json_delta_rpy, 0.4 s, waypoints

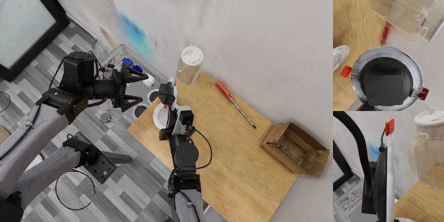R 308 90 136, 62 76 -21, 71 -65 -25, 10. L 292 207 170, 73 -54 -43, 57 12 81, 87. Camera 174 -1 715, 20 17 -96, 65 -76 0

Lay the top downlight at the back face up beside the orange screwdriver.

{"right": {"position": {"x": 32.5, "y": -37.2, "z": 3.2}, "rotation": {"roll": -24.5, "pitch": -21.5, "yaw": 10.4}, "grip": 0.00}, "left": {"position": {"x": 28.1, "y": 38.0, "z": -79.4}, "rotation": {"roll": 2.7, "pitch": 16.0, "yaw": 4.0}, "grip": 0.88}}
